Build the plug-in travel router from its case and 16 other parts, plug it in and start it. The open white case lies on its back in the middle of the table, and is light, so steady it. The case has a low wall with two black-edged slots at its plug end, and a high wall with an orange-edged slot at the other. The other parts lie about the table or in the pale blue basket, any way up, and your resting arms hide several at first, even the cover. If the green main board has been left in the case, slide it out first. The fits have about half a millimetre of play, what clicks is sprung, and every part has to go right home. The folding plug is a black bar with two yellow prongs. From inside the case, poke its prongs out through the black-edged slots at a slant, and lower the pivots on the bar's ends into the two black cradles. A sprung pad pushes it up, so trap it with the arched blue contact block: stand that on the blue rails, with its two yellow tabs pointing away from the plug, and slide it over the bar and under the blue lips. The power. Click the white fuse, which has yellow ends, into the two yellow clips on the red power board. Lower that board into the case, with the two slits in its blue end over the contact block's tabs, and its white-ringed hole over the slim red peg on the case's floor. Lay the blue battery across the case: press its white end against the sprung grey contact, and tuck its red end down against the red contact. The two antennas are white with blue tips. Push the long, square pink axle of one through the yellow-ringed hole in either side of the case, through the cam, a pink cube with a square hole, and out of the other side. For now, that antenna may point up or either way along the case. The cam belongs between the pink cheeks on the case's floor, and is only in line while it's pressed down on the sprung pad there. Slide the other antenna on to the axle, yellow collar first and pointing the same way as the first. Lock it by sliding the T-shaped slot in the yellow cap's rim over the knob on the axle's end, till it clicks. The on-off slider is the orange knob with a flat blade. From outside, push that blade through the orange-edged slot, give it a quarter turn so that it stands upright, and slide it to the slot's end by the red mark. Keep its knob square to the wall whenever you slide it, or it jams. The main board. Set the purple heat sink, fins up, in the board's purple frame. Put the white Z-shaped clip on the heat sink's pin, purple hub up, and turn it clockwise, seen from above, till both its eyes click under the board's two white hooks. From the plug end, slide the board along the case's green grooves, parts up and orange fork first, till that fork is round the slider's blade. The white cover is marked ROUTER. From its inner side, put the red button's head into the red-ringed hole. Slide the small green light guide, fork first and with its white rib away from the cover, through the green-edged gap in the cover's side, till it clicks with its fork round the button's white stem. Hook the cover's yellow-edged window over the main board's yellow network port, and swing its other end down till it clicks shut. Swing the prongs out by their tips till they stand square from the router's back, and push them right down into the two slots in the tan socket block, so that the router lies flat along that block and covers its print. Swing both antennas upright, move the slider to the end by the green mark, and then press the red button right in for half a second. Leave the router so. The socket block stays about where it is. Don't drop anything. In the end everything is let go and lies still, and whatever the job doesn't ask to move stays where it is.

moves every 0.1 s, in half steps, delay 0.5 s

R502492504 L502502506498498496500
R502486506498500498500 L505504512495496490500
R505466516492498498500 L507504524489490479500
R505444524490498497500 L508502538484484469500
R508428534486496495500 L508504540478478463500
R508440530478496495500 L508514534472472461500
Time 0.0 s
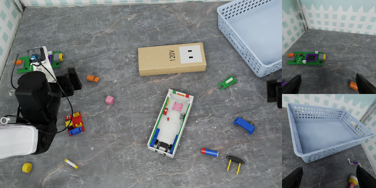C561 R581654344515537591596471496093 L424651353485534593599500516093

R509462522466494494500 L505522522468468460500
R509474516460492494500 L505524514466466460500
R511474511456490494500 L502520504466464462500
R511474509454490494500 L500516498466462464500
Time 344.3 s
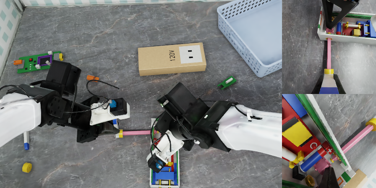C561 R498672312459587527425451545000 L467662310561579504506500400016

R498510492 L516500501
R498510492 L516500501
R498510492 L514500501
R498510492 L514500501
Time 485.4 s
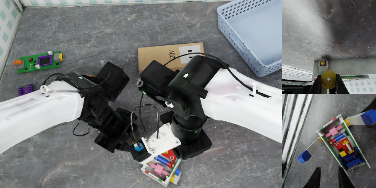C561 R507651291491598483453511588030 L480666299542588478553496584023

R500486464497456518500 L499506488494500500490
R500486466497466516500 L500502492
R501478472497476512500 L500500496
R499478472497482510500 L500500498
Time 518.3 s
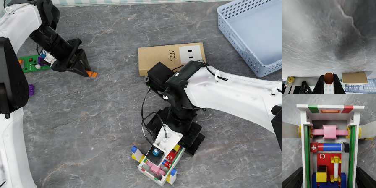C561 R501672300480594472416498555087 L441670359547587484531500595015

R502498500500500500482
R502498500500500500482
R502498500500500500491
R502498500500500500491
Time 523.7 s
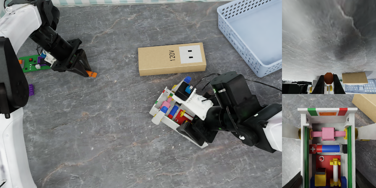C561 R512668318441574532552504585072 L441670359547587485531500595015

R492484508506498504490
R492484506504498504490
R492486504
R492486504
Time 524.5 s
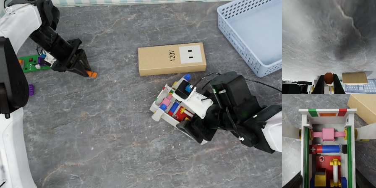C561 R512668321441572537554501584072 L441670359547587485531500595015

R494488504
R494488502
R496490500
R498494500
R498494500
R498496500
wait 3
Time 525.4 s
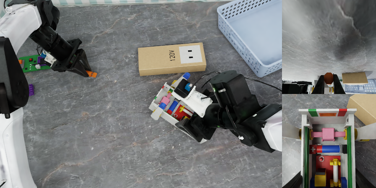C561 R512667321441571537553500585072 L441670359547587485531500595015

hold
hold
L516492497500502502490
L532486494500506506490
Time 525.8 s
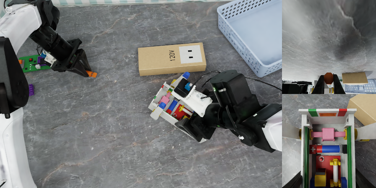C561 R511666321440571537553500585072 L441670359547587485531500595015

L555474487501510510490
L571462482503512514490
L575450480505512516490
L571438478509510518490
L567424476511508517490
L565418477513506517490
L543432482511502513490
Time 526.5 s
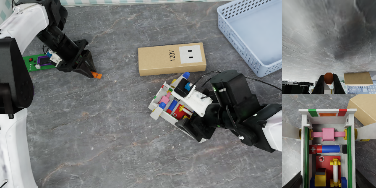C561 R511666321440571537553500585072 L447670358544588482536502593015

L543434480513502513490
L547432475513504513490
L555424471515506513490
L543430476515504509490
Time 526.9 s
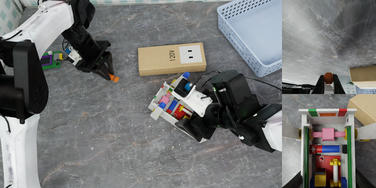C561 R511666321440571537553500585072 L461667353535591479545504589015

L545430474517504509490
L537434478516502507490
L533436478516500507490
L529442478514500507490
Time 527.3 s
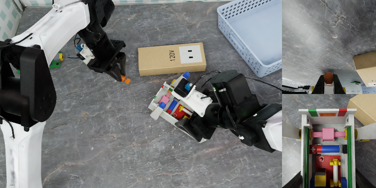C561 R511666321440571537553500585072 L469663349528594479549505587015

L521448483512500505490
L515456485510498503490
L511458489510496501490
L512458491510496501490
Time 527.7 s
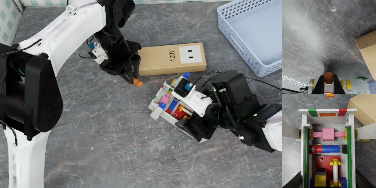C561 R511666321440571537553500585072 L478658344523595481554503584015

L510460491510496501490
L511462489510498499490
L512462491510498499490
L508462494510498497490
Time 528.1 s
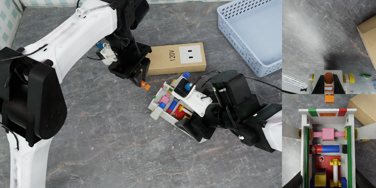C561 R511666321440571537553500585072 L484656340520596483556503583015

L508464498510496497490
L506464500510496497490
L504464504512496497490
L502464504512498497490
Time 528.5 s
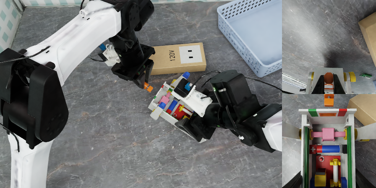C561 R511666321440571537553500585072 L485655339519597483556504583015

L500464506512498497490
L500464506512498497490
L502464506512498495490
L502468506510498495490
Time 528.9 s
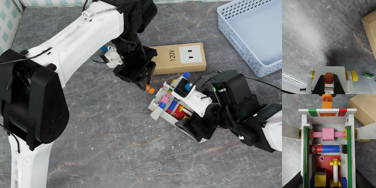C561 R511666321440571537553500585072 L486655337518597482556505583015

L502480504506498498490
L500496502
L500504502
L500504502
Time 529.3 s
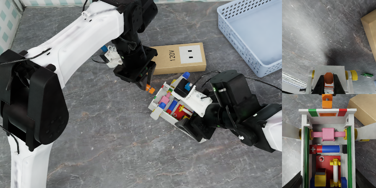C561 R511666321440571537553500585072 L486654337518597484555503583015

L500504502
hold
hold
hold
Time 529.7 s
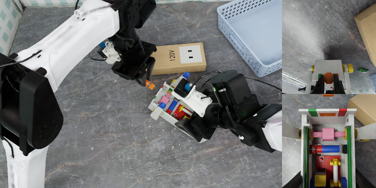C561 R511666321440571537553500585072 L487650338520597488555500584015

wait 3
L498506502498500498490
L494510504496498498490
L496514502494498494490
L496520500492498492490
L500522496490500495490
L505522488490502497490
L507520486492504496490
L507518486492502498490
L507518488494502498490
L505516490494502498490
L505516488494502498490
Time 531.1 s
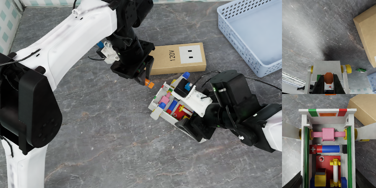C561 R511666321440571537553500585072 L486651339522597487553499585015

L503514488494502498490
L503514488494502498490
L503512488494502498490
L503512488494502498490
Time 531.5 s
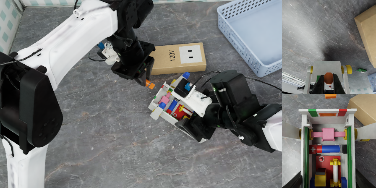C561 R511666321440571537553500585072 L487651339522597487553499585015

L503510490
L502506494
L502504498
L500504498
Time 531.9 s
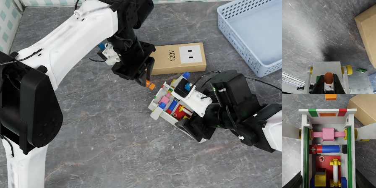C561 R511666321440571537553500585072 L487652339523596487553499585015

hold
L498504500
hold
hold
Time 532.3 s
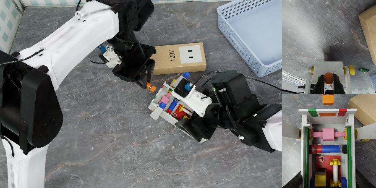C561 R511666321440571537553500585072 L487653337523596485553501585015

hold
hold
hold
hold
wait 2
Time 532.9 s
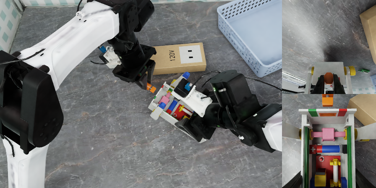C561 R511666321440571537553500585072 L487653337523596484554501584015

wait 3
L502500500500500502490
L504500498500500504490
L506500498502500508490
L508496496505500510490
L506492498504500508490
L502490500504498506490
L498490504
L498490504
L498490502
L498490502
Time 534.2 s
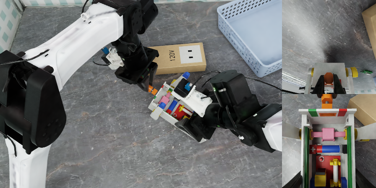C561 R511666321440571537553500585072 L488655336521596483555502583015

L498492500
L498494500
L500496500
hold
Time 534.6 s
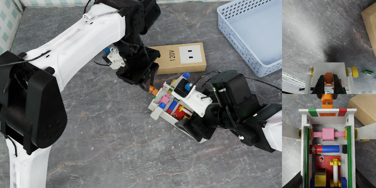C561 R511666321440571537553500585072 L489654336520597484556502583015

hold
hold
hold
hold
